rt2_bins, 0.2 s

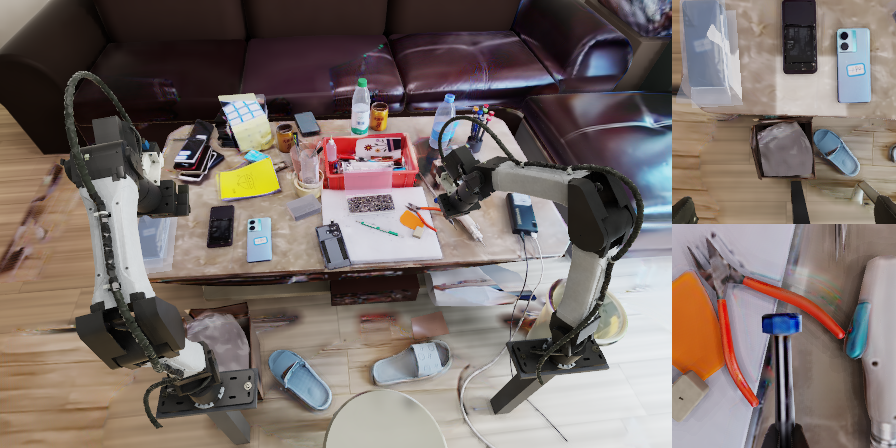R 395 -238 85, 35 6 -93, 20 -98 1, 8. L 270 445 313, 45 1 -89, 0 -100 -1, 93. Camera -296 152 901, 64 -7 -76, -10 -99 0

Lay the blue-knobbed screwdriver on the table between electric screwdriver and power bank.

0 133 105 127 128 128 127 255 128 128 128 128 128 128 0
